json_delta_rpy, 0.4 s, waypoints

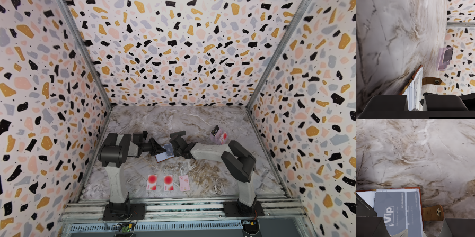R 328 32 22, 65 23 -73, 29 -96 -4, 23. L 333 112 23, 32 -87 -38, 16 -35 92, 1. Camera -133 61 883, 66 -4 -75, -3 -100 3

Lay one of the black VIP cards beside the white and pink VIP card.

{"right": {"position": {"x": -5.1, "y": -11.9, "z": -8.8}, "rotation": {"roll": -2.5, "pitch": 1.0, "yaw": -0.6}, "grip": 0.33}, "left": {"position": {"x": 0.9, "y": -1.9, "z": 5.1}, "rotation": {"roll": -0.9, "pitch": -0.9, "yaw": -1.0}, "grip": 0.00}}
